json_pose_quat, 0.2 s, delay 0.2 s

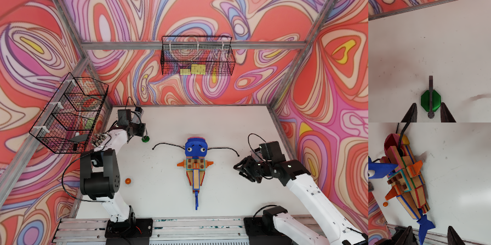R 200 -182 156, 32 52 -79, -42 -67 -61, 40. L 470 299 126, 67 -18 -72, -26 -96 -1, 27. Camera -116 69 891, 63 -1 -78, -1 -100 0
{"right": {"position": [0.200, -0.182, 0.156], "rotation": [0.311, -0.911, 0.258, -0.087], "gripper": 0.040}, "left": {"position": [0.470, 0.299, 0.126], "rotation": [0.047, 0.919, -0.124, 0.370], "gripper": 0.027}}

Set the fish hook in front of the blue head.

{"right": {"rotation": [0.312, -0.910, 0.258, -0.087], "gripper": 0.039}, "left": {"position": [0.483, 0.294, 0.128], "rotation": [0.056, 0.911, -0.133, 0.386]}}
